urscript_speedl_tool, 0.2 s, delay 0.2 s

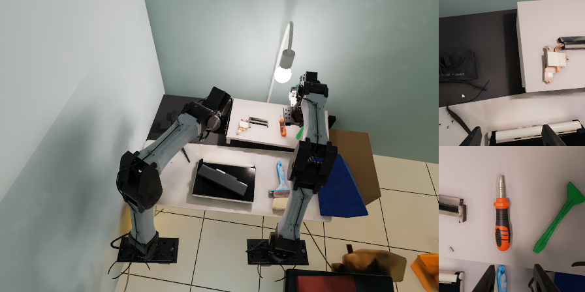R 282 777 570, 1 97 24, 100 0 -2, 41. L -18 745 540, 13 85 50, 97 -1 -24, 62. Camera 931, -1 86 52, 100 1 0

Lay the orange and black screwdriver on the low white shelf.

speedl(in_tool([-0.032, 0.015, -0.020, 0.00, -0.01, 0.00]), a=5) # right
rq_move(143) # right
speedl(in_tool([0.000, 0.000, 0.000, 0.00, 0.00, 0.00]), a=5) # left
rq_move(86) # left
